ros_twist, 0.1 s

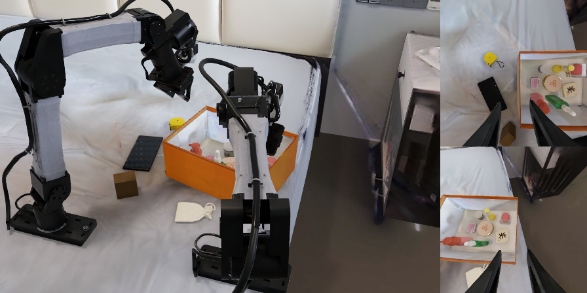R 207 -228 204, 70 -16 -70, -22 -97 0, 37. L 357 37 198, 40 -9 -91, -23 -97 0, 41. Camera -589 -366 787, 77 24 -60, 29 -96 -1

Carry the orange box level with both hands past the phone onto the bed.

right_twist: {linear: {x: 0.009, y: -0.005, z: -0.018}, angular: {x: -0.02, y: -0.06, z: 0.00}}
right_gripper: {position: 0.036}
left_twist: {linear: {x: 0.012, y: -0.007, z: -0.028}, angular: {x: 0.00, y: 0.03, z: -0.01}}
left_gripper: {position: 0.040}
